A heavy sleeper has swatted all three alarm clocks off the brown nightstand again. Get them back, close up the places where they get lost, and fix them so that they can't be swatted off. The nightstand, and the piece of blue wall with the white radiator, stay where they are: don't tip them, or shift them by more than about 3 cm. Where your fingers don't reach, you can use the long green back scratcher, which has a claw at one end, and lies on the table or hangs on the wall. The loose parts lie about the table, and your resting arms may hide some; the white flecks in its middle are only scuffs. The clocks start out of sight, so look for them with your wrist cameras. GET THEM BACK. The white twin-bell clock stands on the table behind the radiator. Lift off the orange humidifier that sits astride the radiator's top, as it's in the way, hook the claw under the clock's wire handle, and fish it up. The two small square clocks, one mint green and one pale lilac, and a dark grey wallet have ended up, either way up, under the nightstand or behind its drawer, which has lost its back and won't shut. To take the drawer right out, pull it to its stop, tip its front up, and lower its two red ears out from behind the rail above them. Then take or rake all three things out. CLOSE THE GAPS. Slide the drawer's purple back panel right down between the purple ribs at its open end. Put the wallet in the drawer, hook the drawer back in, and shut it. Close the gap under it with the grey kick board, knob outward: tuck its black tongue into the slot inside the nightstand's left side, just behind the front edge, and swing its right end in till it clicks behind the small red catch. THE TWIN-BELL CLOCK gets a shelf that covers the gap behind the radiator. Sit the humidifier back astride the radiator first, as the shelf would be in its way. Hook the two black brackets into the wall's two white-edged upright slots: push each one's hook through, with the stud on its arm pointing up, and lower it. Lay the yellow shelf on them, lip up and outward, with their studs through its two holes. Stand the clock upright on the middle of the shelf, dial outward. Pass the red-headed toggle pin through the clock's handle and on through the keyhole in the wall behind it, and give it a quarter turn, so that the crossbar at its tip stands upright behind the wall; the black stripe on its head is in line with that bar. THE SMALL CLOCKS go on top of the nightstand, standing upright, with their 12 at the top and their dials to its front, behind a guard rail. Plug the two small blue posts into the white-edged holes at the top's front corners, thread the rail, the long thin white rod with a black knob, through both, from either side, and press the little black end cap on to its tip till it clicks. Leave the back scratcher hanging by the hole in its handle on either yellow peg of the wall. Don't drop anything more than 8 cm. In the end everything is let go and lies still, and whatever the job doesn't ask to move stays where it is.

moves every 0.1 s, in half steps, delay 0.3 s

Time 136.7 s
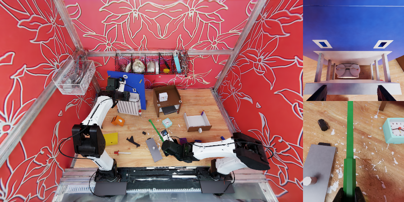C549 R516702331467569564587497549016 L450660400515570569598499480067

R503508499
R503510499
R492526503501498507490
R482536505503498512490
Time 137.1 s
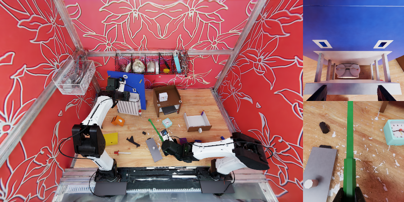C549 R516702331465568564587498549016 L450660400515570569598499480067

R480532506503498512490
R485522504502500510490
R487512505503500508490
R495516502501500503490
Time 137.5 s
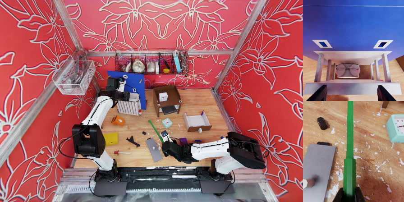C549 R516707331464568564587499550016 L450660400515570569598499480067

R503522499
R505520498499500497490
R504518500
R504518500
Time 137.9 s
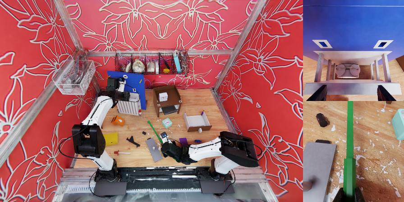C549 R515711332463567564587501550016 L450660400515570569598499480067

R505518498499500497490
R505516498
R502510501
R500506500
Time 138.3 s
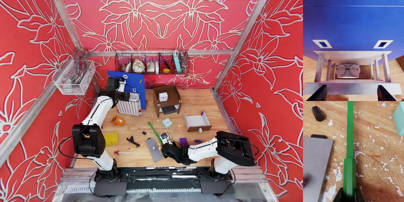C549 R515714331464568564587500550016 L450660400515570569598499480067

R500504500
hold
hold
R503504499
